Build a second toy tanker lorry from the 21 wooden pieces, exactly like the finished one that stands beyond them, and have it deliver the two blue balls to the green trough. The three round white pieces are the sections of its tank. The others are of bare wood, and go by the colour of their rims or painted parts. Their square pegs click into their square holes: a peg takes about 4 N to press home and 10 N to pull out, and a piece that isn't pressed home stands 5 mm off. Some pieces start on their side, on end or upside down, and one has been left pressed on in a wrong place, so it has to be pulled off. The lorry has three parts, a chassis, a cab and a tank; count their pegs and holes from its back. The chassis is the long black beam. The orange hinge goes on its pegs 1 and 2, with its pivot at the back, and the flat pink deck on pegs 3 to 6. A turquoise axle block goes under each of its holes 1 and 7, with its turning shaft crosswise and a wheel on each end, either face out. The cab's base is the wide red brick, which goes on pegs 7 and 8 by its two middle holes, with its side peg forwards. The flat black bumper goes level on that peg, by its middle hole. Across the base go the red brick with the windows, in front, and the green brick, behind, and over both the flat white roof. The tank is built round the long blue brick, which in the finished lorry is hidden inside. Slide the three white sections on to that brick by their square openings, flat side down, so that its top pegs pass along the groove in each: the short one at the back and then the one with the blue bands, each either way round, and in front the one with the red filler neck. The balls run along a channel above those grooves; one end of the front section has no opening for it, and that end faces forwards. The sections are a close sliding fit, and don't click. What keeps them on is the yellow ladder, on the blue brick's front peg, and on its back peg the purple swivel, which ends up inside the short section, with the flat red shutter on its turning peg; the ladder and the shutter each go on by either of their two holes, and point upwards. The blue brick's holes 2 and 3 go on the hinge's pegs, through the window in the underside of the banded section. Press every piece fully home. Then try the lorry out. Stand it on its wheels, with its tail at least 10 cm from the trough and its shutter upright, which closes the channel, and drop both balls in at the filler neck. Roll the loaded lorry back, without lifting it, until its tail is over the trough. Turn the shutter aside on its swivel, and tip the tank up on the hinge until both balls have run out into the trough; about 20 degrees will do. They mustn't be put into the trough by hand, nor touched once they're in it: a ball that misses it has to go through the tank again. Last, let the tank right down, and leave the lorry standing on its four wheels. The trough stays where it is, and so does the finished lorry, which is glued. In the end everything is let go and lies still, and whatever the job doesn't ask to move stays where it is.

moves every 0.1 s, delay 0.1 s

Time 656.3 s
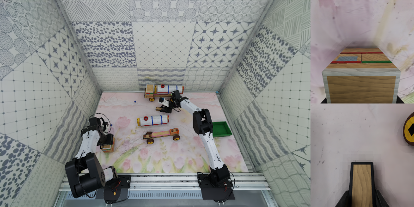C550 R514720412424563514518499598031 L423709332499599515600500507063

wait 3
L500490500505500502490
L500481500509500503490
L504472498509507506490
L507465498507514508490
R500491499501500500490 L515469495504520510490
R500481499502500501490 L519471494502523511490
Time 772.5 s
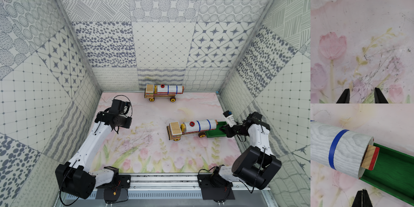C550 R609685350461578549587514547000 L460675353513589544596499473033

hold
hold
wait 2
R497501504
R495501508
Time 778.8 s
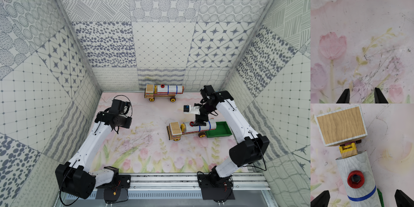C550 R561670356471595510508492599087 L460675353513589544596499473033

R494512491495488493500
R497512491495489493500
R495513492495489493500
R496511491495490494500
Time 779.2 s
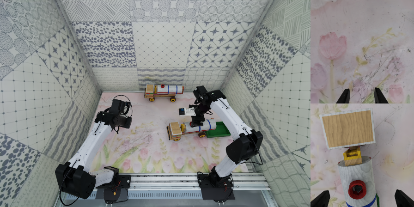C550 R558672356475597506499493600087 L460675353513589544596499473033

R500510491496492495500
R503510492496494496500
R503511492496494496500
R502514492496494496500
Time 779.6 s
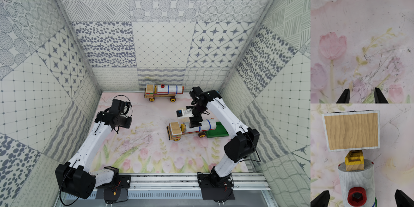C550 R557674356478597504492494600087 L460675353513589544596499473033

R501516492496494496500
R502516492495495497500
R503513492495496497500
R504511493496497497500
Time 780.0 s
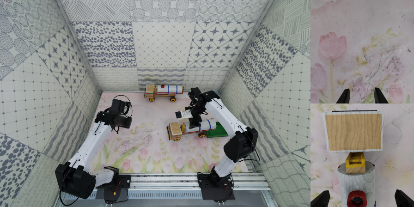C550 R556676355479598503489495599087 L460675353513589544596499473033

R504510492496497498500
R504509492496498498500
R504509492496498498500
R503506493496498498500
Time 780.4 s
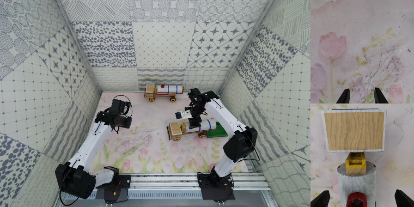C550 R556677355480598502488495599087 L460675353513589544596499473033

R502504495497499499500
R502502496
R502502496
R501501497
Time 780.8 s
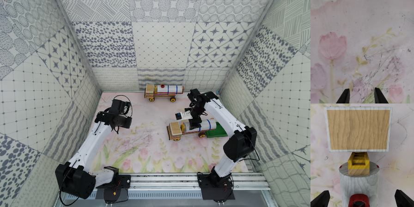C550 R557678354481598500486497599087 L460675353513589544596499473033

R501501498
hold
hold
hold
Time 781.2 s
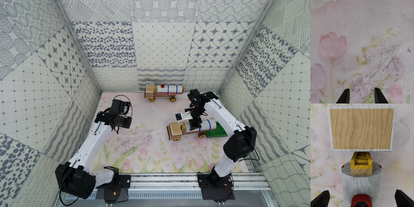C550 R557679353481598499486499599087 L460675353513589544596499473033

hold
R499506500
R498513499
R497521500
R496522504
R495515507504500501500
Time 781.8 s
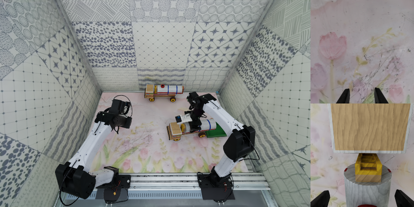C550 R558686351483598494486504599087 L460675353513589544596499473033

R494511509505500502500
R494509508505500502500
R495510506504501501500
R494509506504501501500
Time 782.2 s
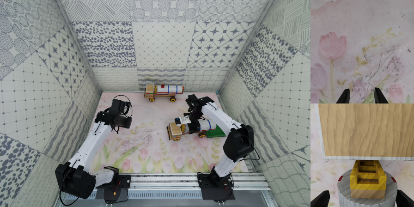C550 R557690352483598495486502599087 L460675353513589544596499473033

R495506505504501501500
R496506505504501501500
R496506505504501501500
R496506505504501501500
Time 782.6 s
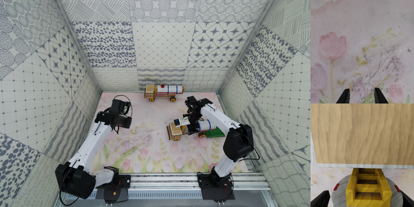C550 R557693352483598496485502599087 L460675353513589544596499473033

R496503506504501501500
R496500506504501501500
R497498505503501501500
R497498504503501501500
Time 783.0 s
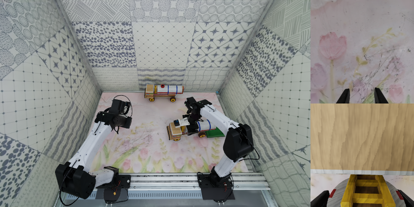C550 R557695352482598496485501599087 L460675353513589544596499473033

R497498504503501501500
R497498504503501501500
R498498503
R499497502
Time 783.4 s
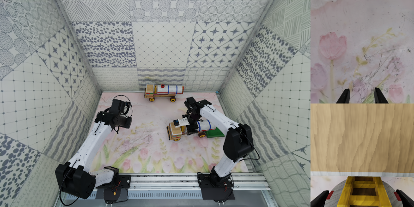C550 R556695353482598497485500599087 L460675353513589544596499473033

R500497501
R500497501
R500497500
R500497500
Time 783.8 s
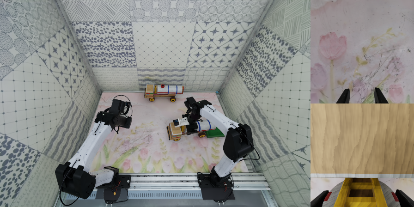C550 R556695353482598499486499599087 L460675353513589544596499473033

R500498500
hold
hold
hold
R500500500499500500460
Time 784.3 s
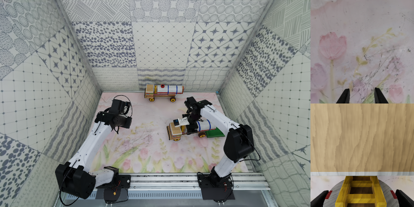C550 R556694353481598499486498599087 L460675353513589544596499473033

R500500500499500500460
R500500500500500500460
R500500500500500500460
R500500500500500500460
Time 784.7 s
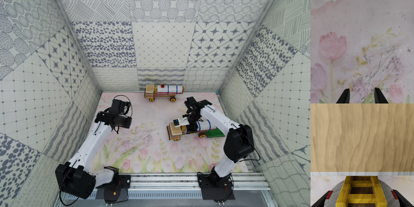C550 R556694353482598499486498599076 L460675353513589544596499473033

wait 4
R501497500499500502490
R502495500499500504490
R502492500499500506490
R501489500498500508490
R502487499498500510490
R501485499498500511490
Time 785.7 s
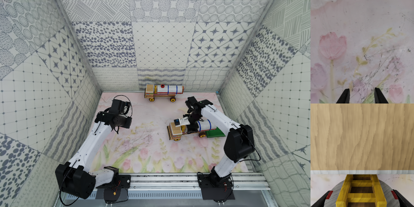C550 R557694353480598498486499599076 L460675353513589544596499473033

R498484499499499513490
R496483498498499513490
R495482498498499514490
R496482498498499514490
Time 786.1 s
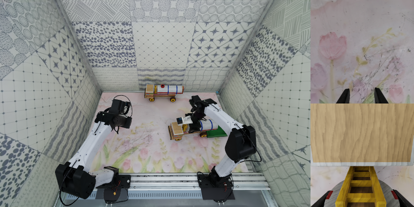C550 R559692354474597497487499599076 L460675353513589544596499473033

R496483498499499514490
R496483498499499514490
R497483498499499514490
R497483498498499514490
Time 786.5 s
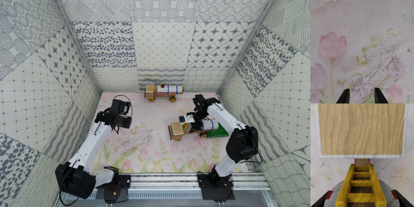C550 R560689354467594497487499599076 L460675353513589544596499473033

R497483498498499514490
R497484498498499514490
R498484499498499513490
R498484499498499513490
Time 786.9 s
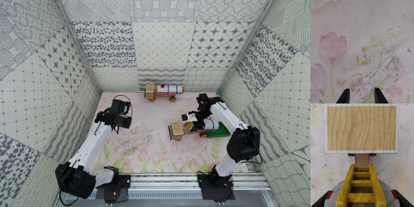C550 R561686354459591496487499599076 L460675353513589544596499473033

R499484498498499513490
R499485499498499513490
R497487499498499511490
R496490498498499509490
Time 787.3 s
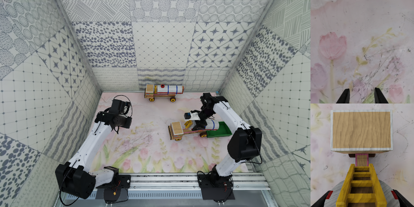C550 R562683354452588495487499599076 L460675353513589544596499473033

R495492498498499507490
R495493498498499506490
R495493499498499506490
R495494499498499506490
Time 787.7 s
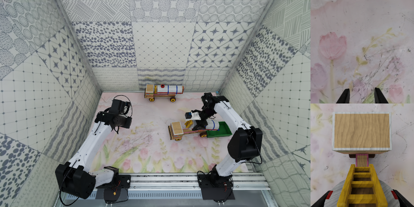C550 R562683354451587495487499599076 L460675353513589544596499473033

R495494499499500505490
R496496499499500504490
R496496499
R498498499
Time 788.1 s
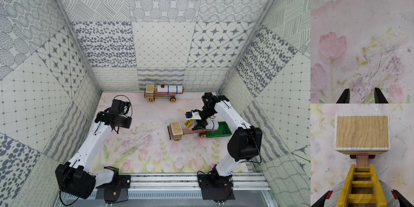C550 R561681354447584493487499599076 L460675353513589544596499473033

hold
hold
R501502500
R501502500
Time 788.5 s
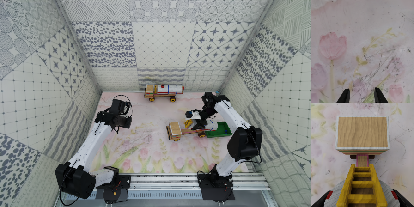C550 R561681354446584493487499599076 L460675353513589544596499473033

R501502500
R501502500
R501502500
R501501500
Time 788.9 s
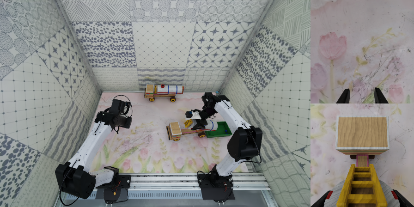C550 R561681354446584493487499599076 L460675353513589544596499473033

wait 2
R500504500501500497490
R498506499501500494490
R498509500501500492490
R497511500502501491490
R497511500502501490490
R497512500502501490490
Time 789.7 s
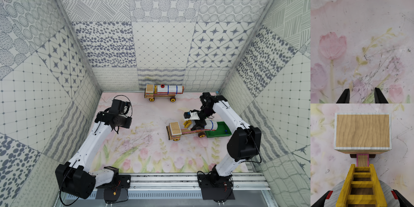C550 R560683354451587493486500599076 L460675353513589544596499473033

R498511500502501490490
R498511500502501491490
R499512500502502491490
R498512500503502490490
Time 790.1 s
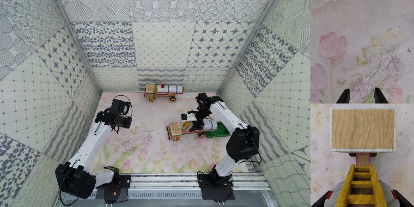C550 R558685353458590494486500599076 L460675353513589544596499473033

R499512500503501490490
R499512500503501490490
R500512500503501490490
R499512500503501490490
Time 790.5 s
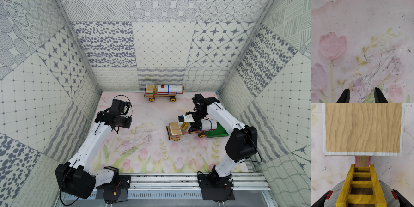C550 R557688353465594495485500599076 L460675353513589544596499473033

R500512501502501490490
R500513501502501490490
R502511501502501492490
R503511501502501491490
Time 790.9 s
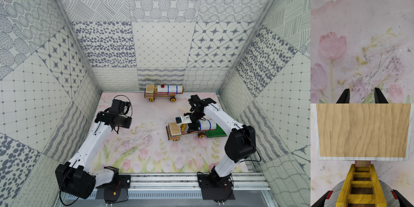C550 R555690353472596496485499599076 L460675353513589544596499473033

R503512501502501491490
R503511501502501492490
R503512501502501491490
R503513501502501491490
